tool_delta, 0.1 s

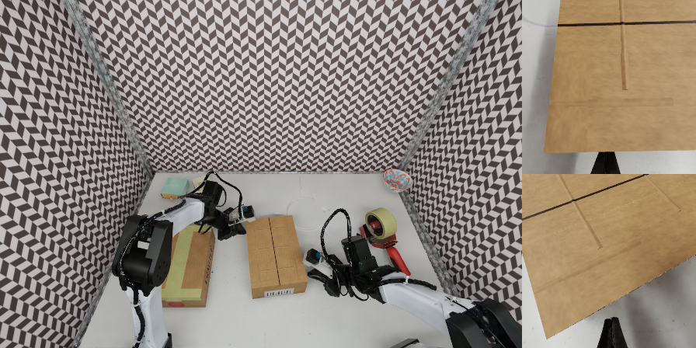R 147 791 325, -68 68 27, 37 -1 93, 0. L -76 789 480, 64 77 6, 9 1 -100, 0. Camera 856, -1 72 70, 100 1 0

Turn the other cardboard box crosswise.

R515495513491503509500 L507491509500497497501
